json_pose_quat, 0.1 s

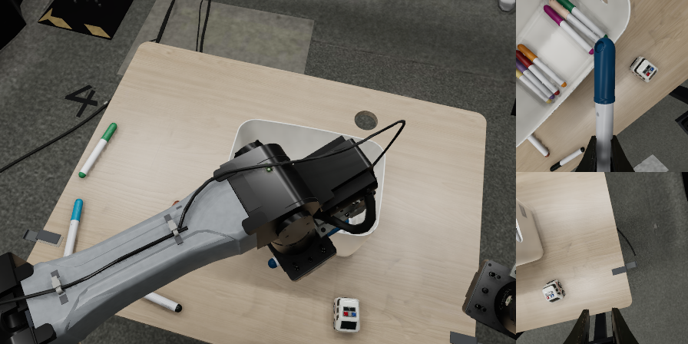R 255 -289 234, 36 -8 -93, -20 -98 1, 22. L 264 -38 199, 14 -15 -98, -69 -73 1, 13. Camera 61 -35 807, 44 12 -89, 27 -96 0
{"right": {"position": [0.255, -0.289, 0.234], "rotation": [0.022, 0.977, -0.101, 0.187], "gripper": 0.022}, "left": {"position": [0.264, -0.038, 0.199], "rotation": [0.041, 0.924, -0.367, 0.094], "gripper": 0.013}}

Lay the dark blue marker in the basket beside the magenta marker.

{"right": {"gripper": 0.021}, "left": {"position": [0.337, -0.036, 0.222], "rotation": [0.030, 0.982, -0.126, 0.134], "gripper": 0.000}}
